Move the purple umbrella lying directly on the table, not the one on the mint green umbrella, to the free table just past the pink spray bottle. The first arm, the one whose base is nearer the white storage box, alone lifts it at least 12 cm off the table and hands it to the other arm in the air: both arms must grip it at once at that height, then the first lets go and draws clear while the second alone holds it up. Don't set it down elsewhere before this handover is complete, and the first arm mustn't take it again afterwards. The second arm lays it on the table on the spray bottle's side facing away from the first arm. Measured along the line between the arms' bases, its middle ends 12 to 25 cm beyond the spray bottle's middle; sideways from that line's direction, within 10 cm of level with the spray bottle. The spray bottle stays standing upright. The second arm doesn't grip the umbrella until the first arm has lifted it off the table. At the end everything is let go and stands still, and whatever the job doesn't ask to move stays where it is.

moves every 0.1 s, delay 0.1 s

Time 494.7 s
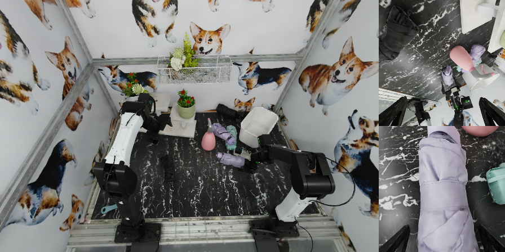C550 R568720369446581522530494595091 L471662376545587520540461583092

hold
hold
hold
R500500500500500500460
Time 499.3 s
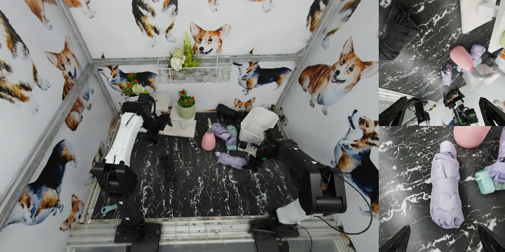C550 R570703364448583521537499593090 L471662376545587519540461583092

R502496502
R500496502
R500496502
R500496502
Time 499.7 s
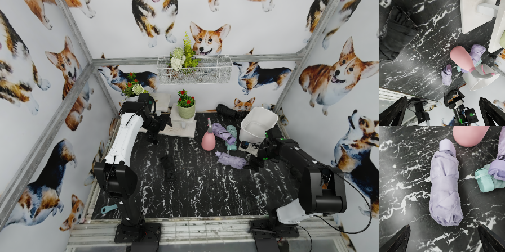C550 R571702364448583521537500593090 L471662376545587519540461583092

R500497502
hold
hold
hold
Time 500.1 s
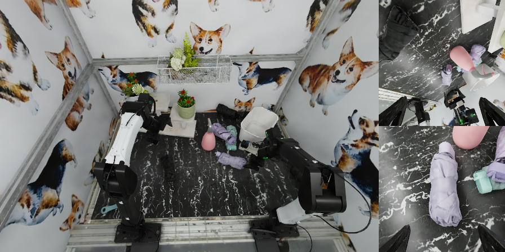C550 R571702364447582521537500593090 L471662376545587519540461583092

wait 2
R502508501499502500500
R503517501499504500500
R501527502498506500500
R499535502498506500500
R494535504498505500500
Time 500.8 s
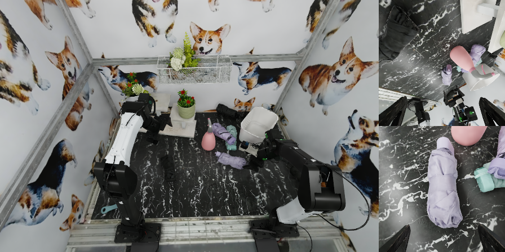C550 R571706365447582521539501592090 L471663376545587519540461583092

R493529508500505500500
R490523509501503499500
R493515507502503499500
R495514505501503498500
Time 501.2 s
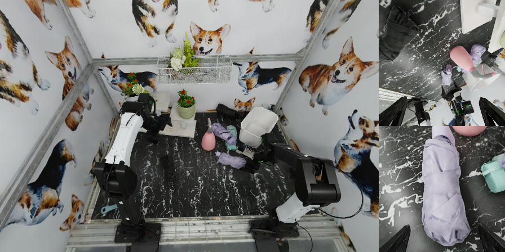C550 R568714367446581522541503591090 L471663376545587519540461583092

R496514503501503498500
R496515501500502498500
R496516500499502498500
R497515500499502498500
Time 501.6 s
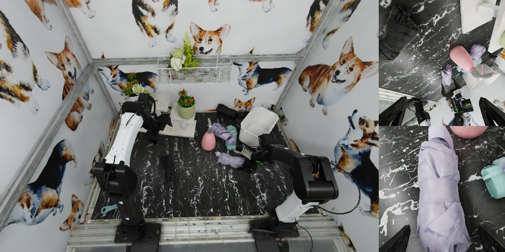C550 R567716368446581523541502591090 L471663376545587519540461583092

R497515500499502497500
R497514499499502497500
R498512498499502497500
R500510498499502498500
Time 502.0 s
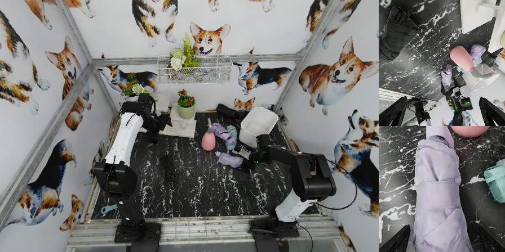C550 R566718369446581523541502591090 L471663376545587519540461583092

R501509497499502498500
R502508496499502498500
R502508496499502498500
R502508496499502497500
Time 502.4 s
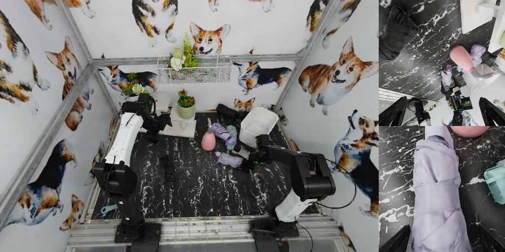C550 R565719369446581523542502591090 L471663376545587519540461583092

R501506497499501498500
R501503499
hold
hold
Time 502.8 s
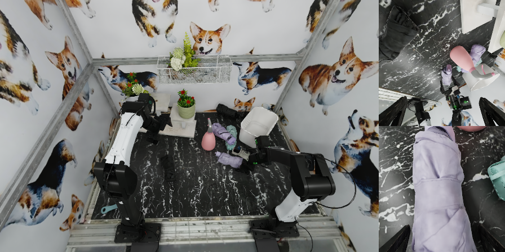C550 R566720368448582523543501590090 L471663376545587519540461583092

hold
hold
hold
R500500500500500500460
R499500499500500500460
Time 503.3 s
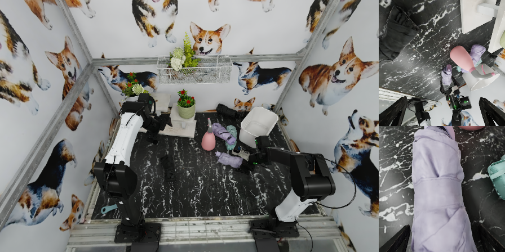C550 R566721368448582523543501590081 L471663376545587519540461583092

R500500500500500500460
R500500500500500500460
R500500500500500500460
R500500500500500500460
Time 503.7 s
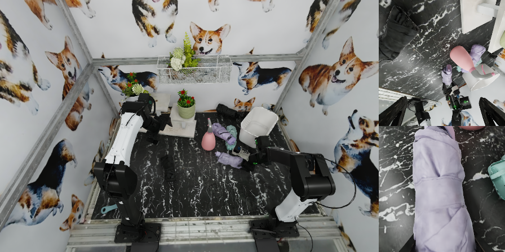C550 R566721368448582524543501590054 L471663376545587519540461583092

R500500500500500500460
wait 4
R499491499
R499483498
R497470493
R494456490
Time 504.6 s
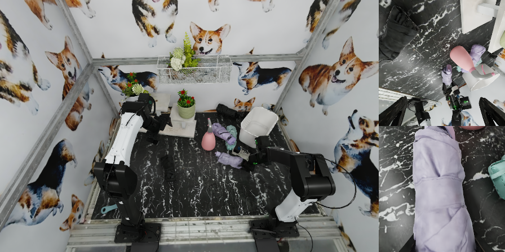C550 R566720367448583523543502590054 L471663376545587519540461583092

R492453491
R484450493504498502490
R479452493504497502490
R470456494504497502490
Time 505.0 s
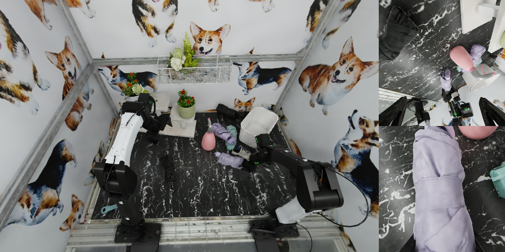C550 R564711362450584520542503591054 L471663376545587519540461583092

R466458497504497502490
R463461505505498503490
R462463510505499503490
R461464515506500503490
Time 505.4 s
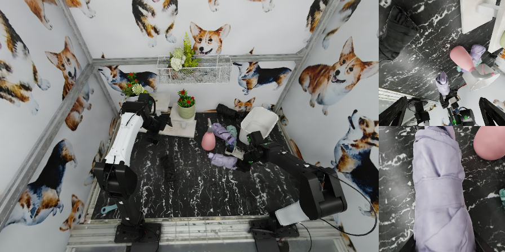C550 R553704359450585517536503593054 L471663376545587519540461583092

R460467518506500503490
R460471520505500503490
R460473521504500503490
R460472522504500503490
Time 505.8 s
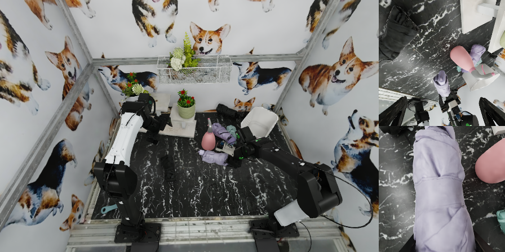C550 R541698361450585516533501594054 L471663376545587519540461583092

R459470522505499504490
R458470521506499504490
R458470519506499504490
R458470517505499504490
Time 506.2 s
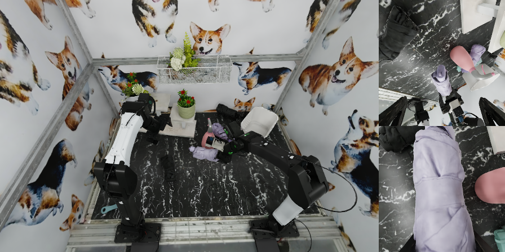C550 R527694366450585515530501595054 L471663376545587519540461583092

R458470517505499504490
R460470516505500504490
R463472514505500504490
R468473511505500504490
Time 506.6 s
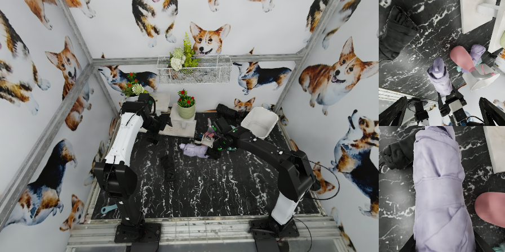C550 R516691368450585515528500596054 L471663376545587519540461583092

R471474510505500504490
R476475510505501504490 L502504499498497501500
R478476510505501504490 L503508499495493502500
R480477509505501505490 L507517498491488503500
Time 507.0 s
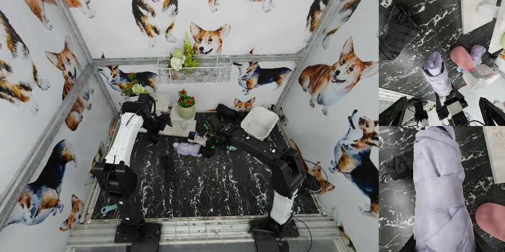C550 R509689369451586515527499596054 L471663376545587519539462584092

R481477509505500505490 L511523499489484504500
R483477509505500505490 L512527501491486503500
R483476509505500505490 L511527505494488503500
R484477509505500506490 L508522508497491502500
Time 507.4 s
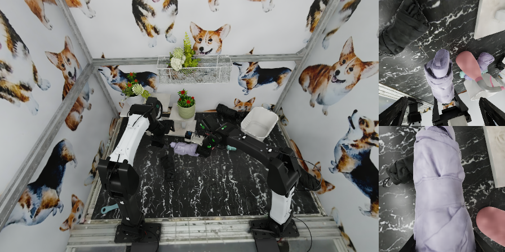C550 R506688369452586515528499596054 L474670374540591513530473591092

R483477509505500506490 L507517510500494501500
R484478508505500506490 L506514509502496500500
R483477509505500505490 L506512508
R486477508505500506490 L506509507
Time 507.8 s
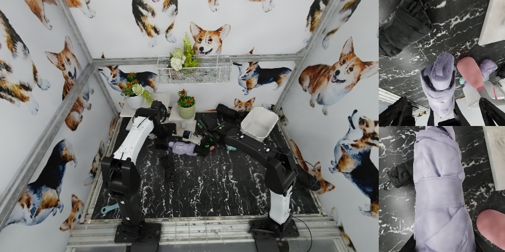C550 R503688369452586514527500596054 L476677375538592512526477594092

R488478509506500506490 L506505507
R491479508505500506490 L505505506
R491479509506500506490 L505506505
R491479508505500506490 L505506505
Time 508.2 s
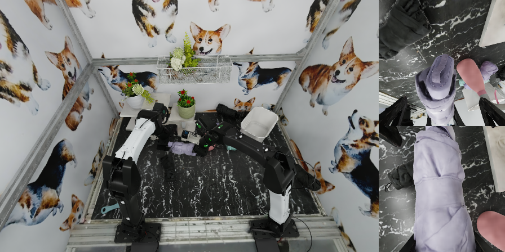C550 R502688369452586514527500596054 L477680376538592513525476594092

R491479508506500506490 L505506504
R492480508505500506490 L504504504
R493484506504500505490 L503502503
R495488504503500504490 L502500503
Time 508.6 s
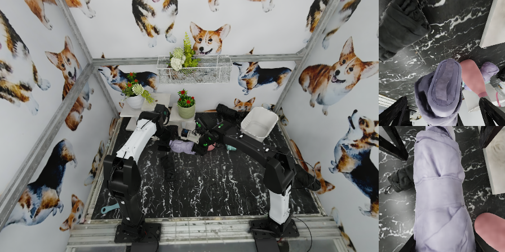C550 R501685371450585517528498596054 L478682376538592514525475594092

R497491502502499503490 L502500503
R498494501 L502500502
R499495500 L502500502
R499495499
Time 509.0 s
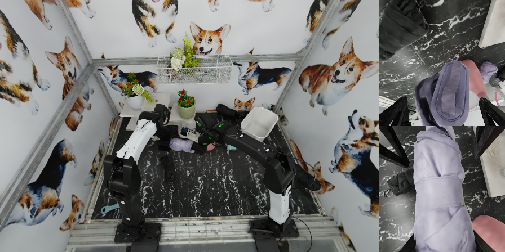C550 R500684372448584518528497596054 L478681377538591515525475594092

R500497499
R501498499
R501498499
R501498500
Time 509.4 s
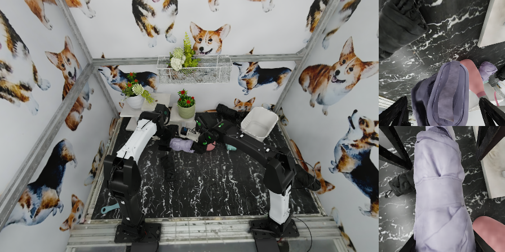C550 R500683371448583518528497596054 L479681377538591515524474593092

R501498500
R501498500
R501498500
hold
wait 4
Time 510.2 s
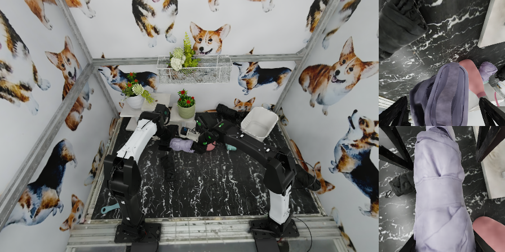C550 R500683371447583518527497596054 L479682377538591515524474594092

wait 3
L500502499
L501505498
L502508497
L502507498
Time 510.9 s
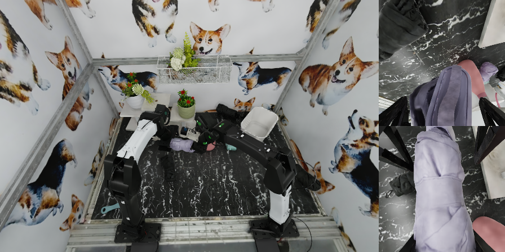C550 R500682371447583518527497596054 L479683377538591514525475594092

L501502499
L500498501
L500497500
L499497500
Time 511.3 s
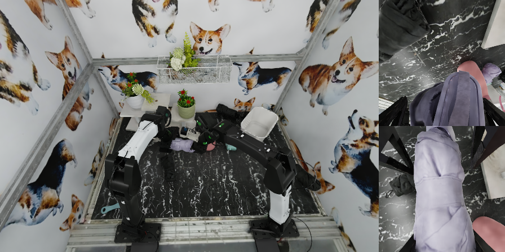C550 R500682371447583518527497596054 L479685376538592514525475594092

L499497499
L499497499
L499497499
L500496499
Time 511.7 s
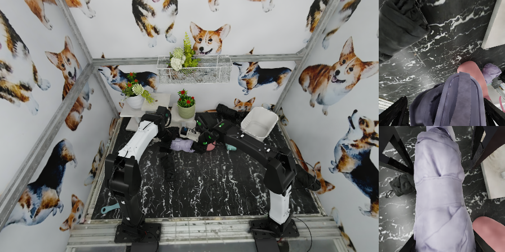C550 R500682371447583518527497596054 L479685376538592514525476594092

L500495500
L500495500
L500495500
L500497500
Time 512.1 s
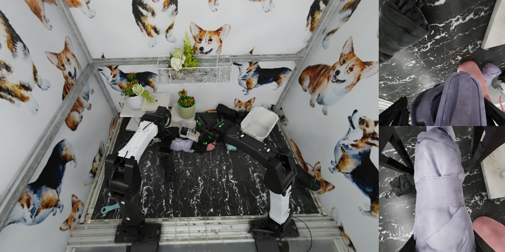C550 R500682371447583518527497596054 L479685376538592514525475594092

hold
hold
L500500500500500500460
L500500500500500500460
